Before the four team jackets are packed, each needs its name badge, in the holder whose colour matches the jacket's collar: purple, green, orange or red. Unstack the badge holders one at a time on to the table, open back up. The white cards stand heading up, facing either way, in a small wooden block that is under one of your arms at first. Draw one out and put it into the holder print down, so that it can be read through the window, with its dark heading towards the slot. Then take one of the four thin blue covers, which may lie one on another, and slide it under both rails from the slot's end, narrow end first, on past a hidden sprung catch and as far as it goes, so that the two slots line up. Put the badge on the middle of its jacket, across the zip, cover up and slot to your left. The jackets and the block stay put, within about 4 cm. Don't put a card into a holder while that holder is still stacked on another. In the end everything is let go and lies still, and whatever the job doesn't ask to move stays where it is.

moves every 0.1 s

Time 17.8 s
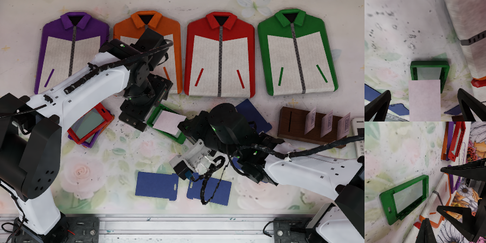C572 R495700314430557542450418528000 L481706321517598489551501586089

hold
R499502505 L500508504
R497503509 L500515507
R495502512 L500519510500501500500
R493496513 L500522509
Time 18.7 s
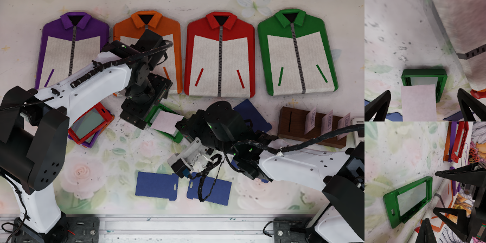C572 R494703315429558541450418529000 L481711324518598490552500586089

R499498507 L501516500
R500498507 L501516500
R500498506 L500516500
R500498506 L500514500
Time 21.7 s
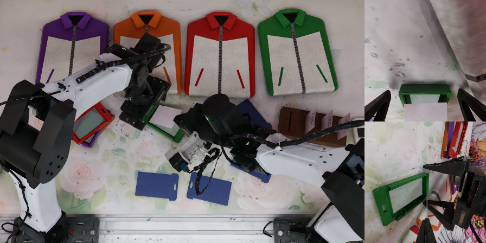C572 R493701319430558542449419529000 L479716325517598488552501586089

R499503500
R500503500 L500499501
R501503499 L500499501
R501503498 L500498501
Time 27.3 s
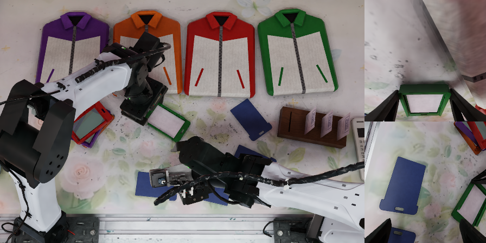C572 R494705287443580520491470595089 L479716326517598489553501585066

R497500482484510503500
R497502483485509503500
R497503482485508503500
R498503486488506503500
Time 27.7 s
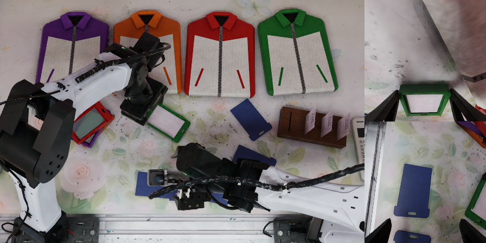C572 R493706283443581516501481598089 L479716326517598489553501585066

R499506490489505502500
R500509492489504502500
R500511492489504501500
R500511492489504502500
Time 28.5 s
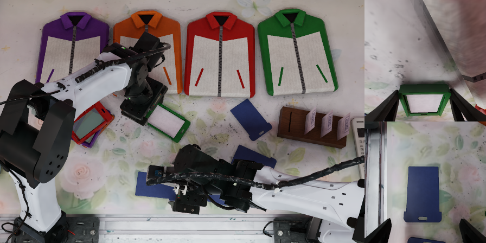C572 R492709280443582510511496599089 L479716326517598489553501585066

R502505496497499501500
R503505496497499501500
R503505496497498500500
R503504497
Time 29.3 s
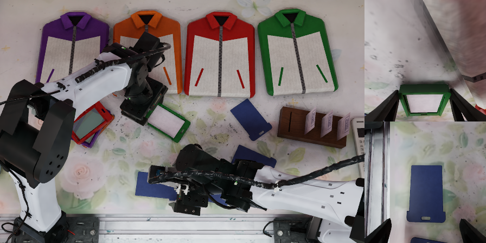C572 R492710279442581506510500599089 L479716326517598489553501585066

hold
R499507500
R498511499
R498514498
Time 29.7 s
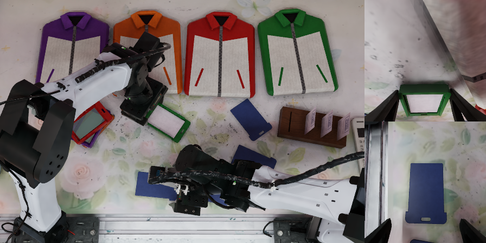C572 R492713279443582506510500599089 L479716326517598489553501585066

R497510499
R495506500
R495505501
R497506501
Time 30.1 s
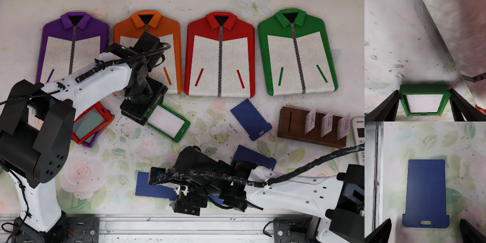C572 R492715279443582506510500599089 L479716326517598489553501585066

R498505501
R498504500
R497504500
R498503500
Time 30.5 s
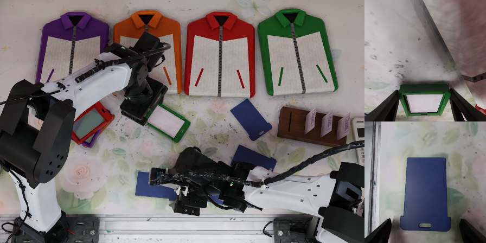C572 R492717279442582506510500599089 L479716326517598489553501585066

R498502500
hold
hold
hold
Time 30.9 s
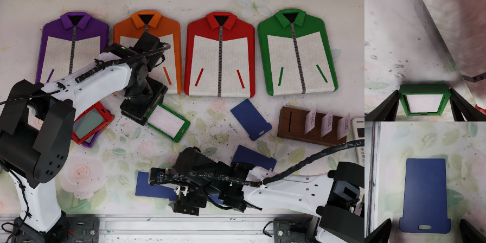C572 R491718279442581506510499599089 L479716326517598489553501585066

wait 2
R500502500
R501502500
R501501500
R501501500500501500469
R502501500500501500469
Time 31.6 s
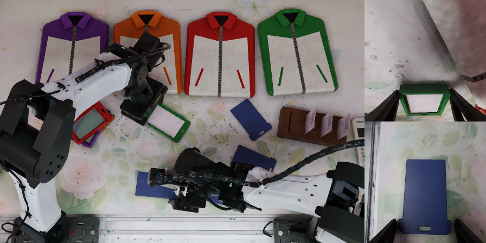C572 R491718279442581507510499599071 L479716326517598489553501585066

R502501500500501500483
R501501499500500499493
R502501499500500499493
R502501500500500499493
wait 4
R501497500
R501492499
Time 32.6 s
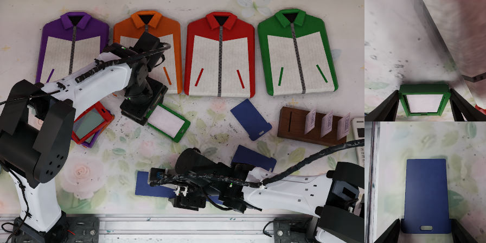C572 R491718279442581507511499599067 L479716326517598489553501585066

R502482499
R501472500
R509469508500505501490
R516469517501510503490
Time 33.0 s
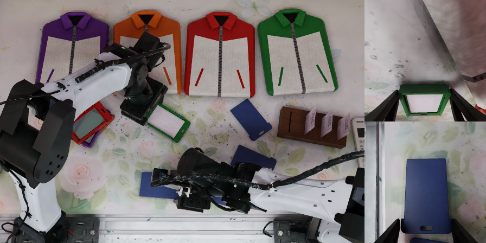C572 R495713279444583507512499599067 L479716326517598489553501585066

R526478525501514503490
R535489529500517501490
R538497528500517500490
R526496520500512501490
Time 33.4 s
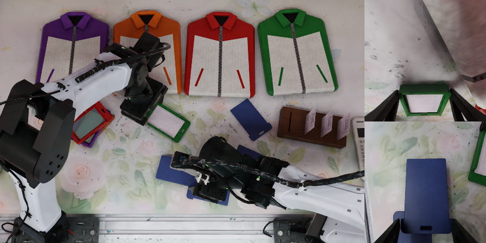C572 R506711286448584516528499596067 L479716326517598489553501585066

R523494520501512502490
R525493523501512503490
R532494527501515503490
R523494521501511503490
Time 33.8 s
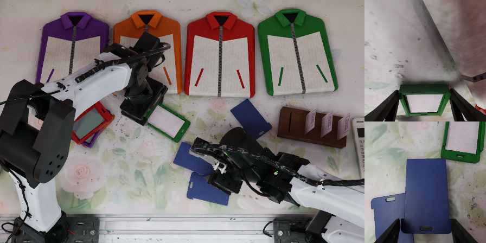C572 R516712291451584522540499592067 L479716326517598489553501585066

R520493518502509503490
R518494517502508503490
R519494517502508503490
R513493515502506503490
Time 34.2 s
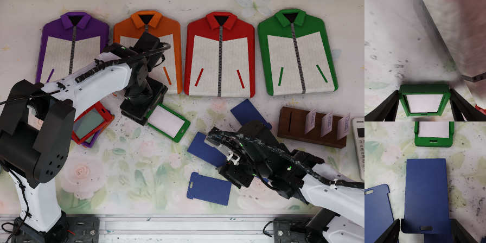C572 R524713296455584528551499586067 L479716326517598489553501585066

R499495511502502503490
R489497509502499503490
R485498510502498503490
R484495513503499504490
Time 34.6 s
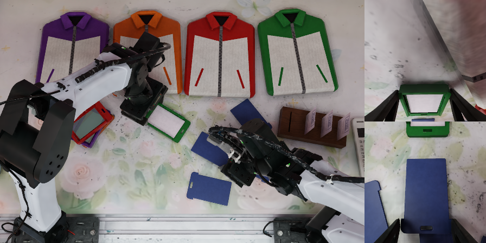C572 R526716296458586527553500585067 L479716326517598489553501585066

R481489516505499506490
R480488516505499506490
R480488516505499506490
R480489515505500506490
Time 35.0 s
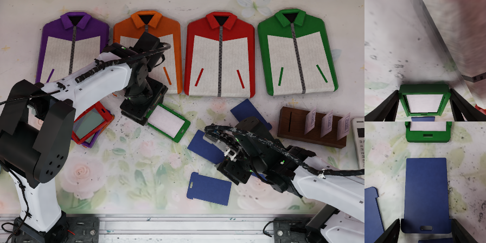C572 R524716298457586527553499585067 L479716326517598489553501585066

R482489514504500506490
R484488513504500505490
R487487512504500505490
R488487511504500505490
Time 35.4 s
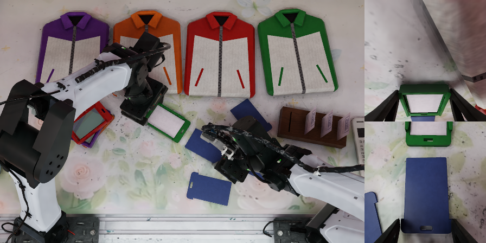C572 R522717299456586528552499585067 L479716326517598489553501585066

R488487511504500505490
R488487511504500505490
R489488510503500505490
R492491507503500504490
R495495503
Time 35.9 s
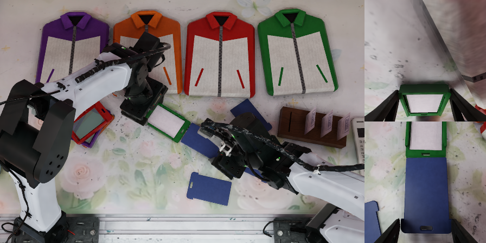C572 R520714302454583531553498585067 L479716326517598489553501585066

R498498501
hold
hold
hold
R497501500498501499490
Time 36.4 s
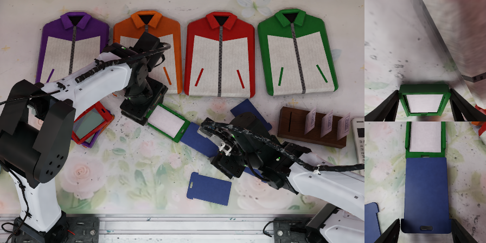C572 R519714302453583531553498585067 L479716326517598489553501585066

R494502501497502498490
R492503501497502497490
R494505500497503495490
R498508500497503495490
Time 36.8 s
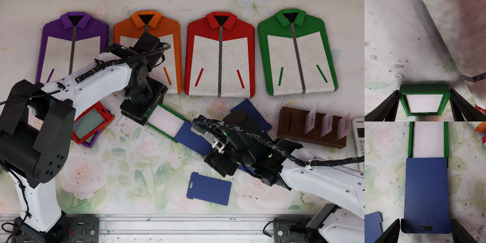C572 R515713303453583530553500585067 L479716326517598489553501585066

R500509501498503495490
R503508501498502496490
R504506501499502497490
R504503501
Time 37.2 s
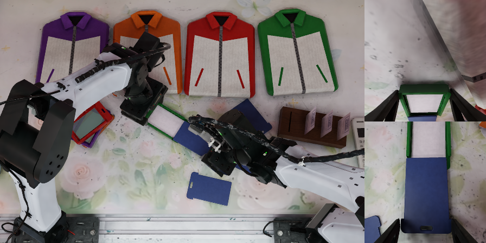C572 R515715303455585529554500584067 L479716326517598489553501585066

R504503501
R504503501
R504503501
R504502501
R503502500
R503502500
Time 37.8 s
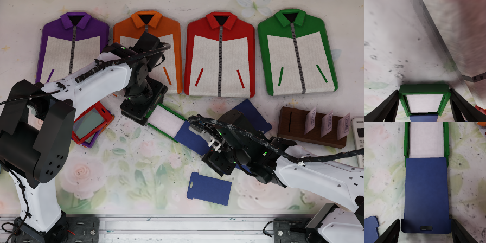C572 R515715303456585530555499583067 L479716326517598489553501585066

R502501499
R502501499
hold
hold
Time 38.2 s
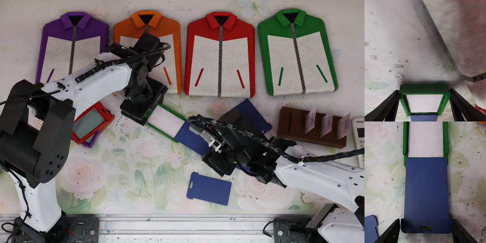C572 R516715303457585529555499583067 L479716326517598489553501585066

hold
R498501500500499500508
R496502502
R494502503
R492501504
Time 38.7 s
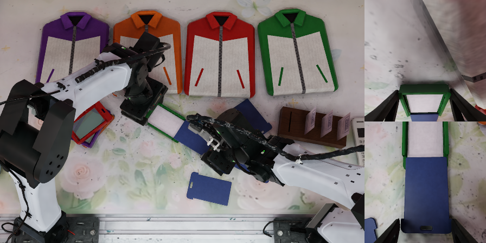C572 R515716304457586529555499583067 L479716326517598489553501585066

R493500503
R495500502
R497500500
R497500500
R497500500
R497500500
R497499500
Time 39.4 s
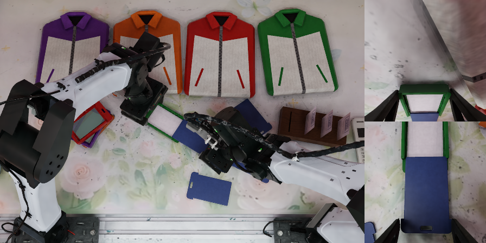C572 R514716304457586529555499583067 L479716326517598489553501585066

R498499500
hold
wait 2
R495498503499500499500
R491497505498500497500
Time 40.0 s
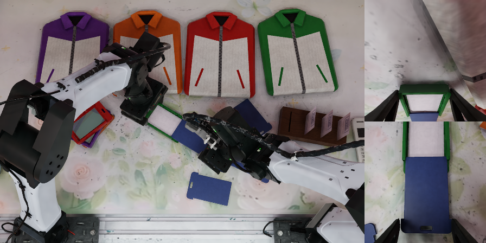C572 R513716305457586529555499584067 L479716326517598489553501585066

R486498508498500497500
R487500508498501497500
R486501509499501498500
R484501510
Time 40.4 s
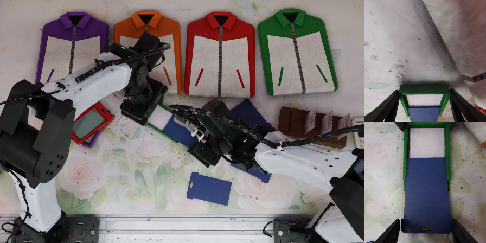C572 R507715309458586528554499584067 L479716326517598489553501585066

R483501512500500499500
R482501512
R485500510500499500500
R488500508
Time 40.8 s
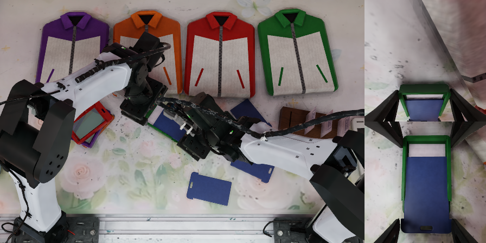C572 R502716312458587528554499584067 L479716326516598489553501585066

R490500506
R491499505500500500500
R491499506
R494499504
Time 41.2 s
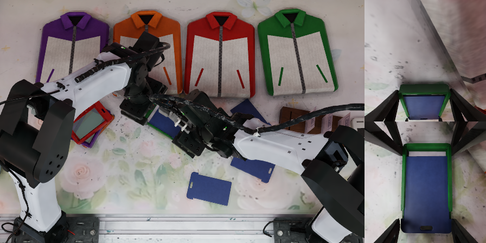C572 R498716314459587528554499584067 L479716326517598489552501585066

R493499504500501501500
R493499504
R491498505
R493498504
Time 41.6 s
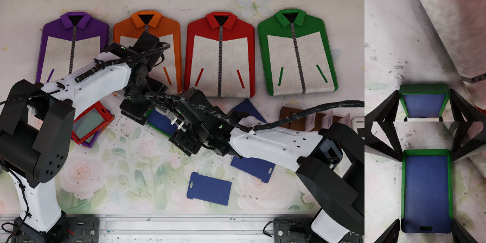C572 R497716315459587528554499584067 L479716326517598489552500585066

R496498503
R497498502
R497498502
R497498502
R497498502
R497498502
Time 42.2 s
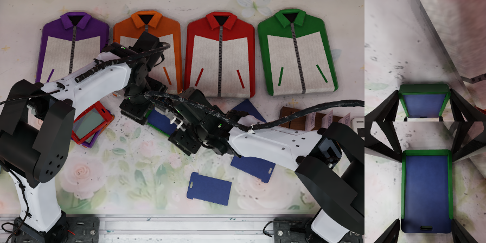C572 R497716315459587528554499584067 L478716326517598489552500585066

R497498502
R497498502
R497498502
R497498502
R498498502
R498498502
R500499500501501502490 L499500500499500500525
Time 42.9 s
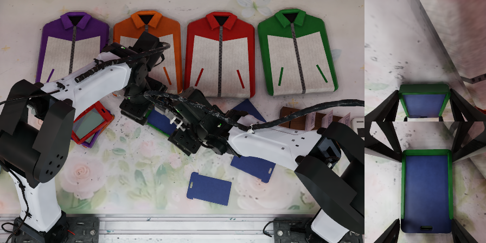C572 R496716315459587527554499584067 L478716326516598489552501585066

R502499499 L498500500499500500525
R505488497 L496494502499500500517
R511480493 L493488504
R513482491 L488478508
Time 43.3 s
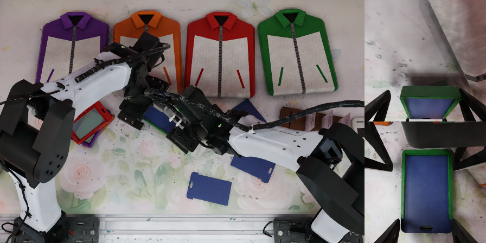C572 R495713316456585530556499583067 L478715325516598487553503585089

R512484492 L485468512
R510492493499499497490 L486472512
R511498492498499496490 L490479508
R511499492498499496490 L494488502
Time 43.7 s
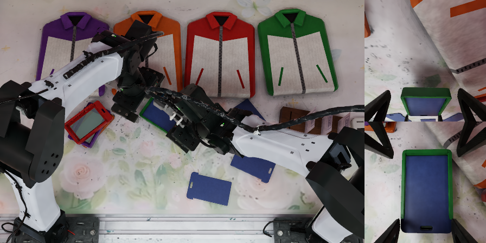C572 R495711316456585530556499583067 L475710328516598487552502585089

R511498493498499497490 L495492502
R511490493 L496492503
R510483494 L497492504
R518481503499504495490 L486485501504507501500
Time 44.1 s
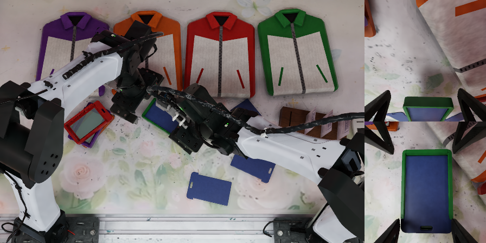C572 R497707314457585529556500583067 L475709327516598486553503584089

R524482512498508492490 L475478498506514502500
R532488522497512489490 L464478495507518504500
R541494528497514487490 L458484490506520506500
R543500525496514487490 L459494486503519507500
